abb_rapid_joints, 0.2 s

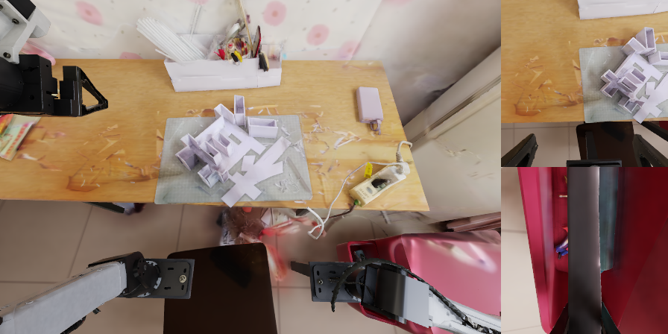R joints -109 188 64 48 -5 -119, -67 -487 347, 1 -24 -97, 17 -96 24, 25. L joints 13 76 99 -85 8 12, 271 287 1046, 47 -3 -88, -3 -100 3, 92. Camera 56 -1 1291, 40 1 -92, 2 -100 -1
T_ROB_R: MoveAbsJ [-109.3,188.3,63.8,47.6,-4.8,-118.7], vmax, fine, tool0;
T_ROB_R: g_MoveTo 25.1;
T_ROB_L: MoveAbsJ [12.8,76.5,98.6,-85.2,8.0,11.9], vmax, fine, tool0;
T_ROB_L: g_MoveTo 92.2;

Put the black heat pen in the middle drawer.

T_ROB_R: MoveAbsJ [-109.2,189.9,66.4,46.9,-4.7,-118.5], vmax, fine, tool0;
T_ROB_R: g_MoveTo 0.0;
T_ROB_L: g_MoveTo 92.9;
